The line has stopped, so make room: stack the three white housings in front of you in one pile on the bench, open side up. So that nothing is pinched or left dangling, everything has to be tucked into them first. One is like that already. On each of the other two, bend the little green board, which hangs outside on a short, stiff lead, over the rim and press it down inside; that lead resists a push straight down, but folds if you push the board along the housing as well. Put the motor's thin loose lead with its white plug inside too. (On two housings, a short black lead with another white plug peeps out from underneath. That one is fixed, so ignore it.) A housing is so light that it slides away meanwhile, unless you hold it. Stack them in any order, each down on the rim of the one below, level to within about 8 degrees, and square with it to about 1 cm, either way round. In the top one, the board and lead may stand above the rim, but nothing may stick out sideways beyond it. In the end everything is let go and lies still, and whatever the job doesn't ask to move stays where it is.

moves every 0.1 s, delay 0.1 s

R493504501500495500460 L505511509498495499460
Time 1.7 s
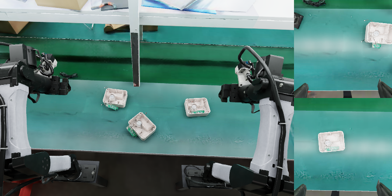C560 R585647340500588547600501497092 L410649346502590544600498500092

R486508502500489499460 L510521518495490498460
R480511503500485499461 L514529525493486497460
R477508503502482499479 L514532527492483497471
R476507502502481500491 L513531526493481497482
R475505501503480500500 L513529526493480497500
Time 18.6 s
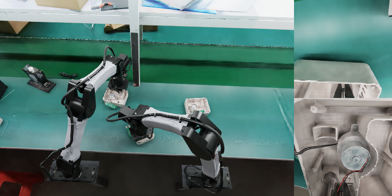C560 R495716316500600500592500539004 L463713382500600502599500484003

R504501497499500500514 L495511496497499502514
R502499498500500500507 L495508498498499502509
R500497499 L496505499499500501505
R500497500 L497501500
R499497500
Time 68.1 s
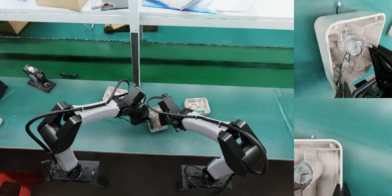C560 R525713346487587547597501526003 L506707336559581502578442523000

L508516496497500501500
L508513495
L508510495
L505509494497501501500
L504506495497501501500
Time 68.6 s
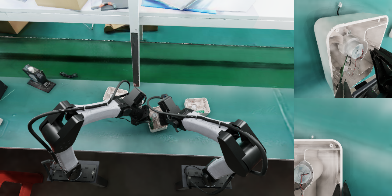C560 R525713346487587547597501526003 L507708336559581502578442524000

L502500496496501502500
L500494498495501503500
L504491504492503507500
L508491510489505510500
L510497515487506512500
L509504515486507512500
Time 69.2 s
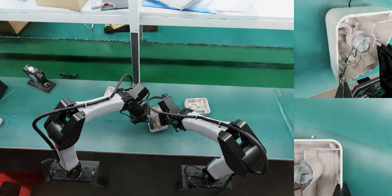C560 R525713346487587547597501526003 L504705336544589487587461530000

L510505514487507511500
L510504514487507510500
L510505511492505505500
L510507509497504500500
L507511503499502499500
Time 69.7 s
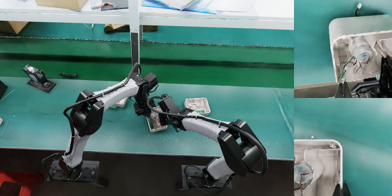C560 R525713346487587547597501526003 L505705340529591472593479529000

L506515501
L504519499
L503523498
L501525495496501501500
L501525495496501501500
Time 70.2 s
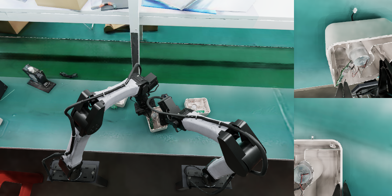C560 R525713346487587547597501526003 L506706340530591473593477528000

L501525495496501501500
L500525495496501501500
L500523495496501501500
L501522496497501501500
L501520496497501501500
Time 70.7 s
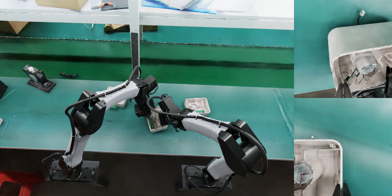C560 R525713346487587547597501526003 L506710340530591473593477528000

L501518496497501501500
L502513497496501501500
L503509497497501501500
L505498498498501499500
L508488499500500498500
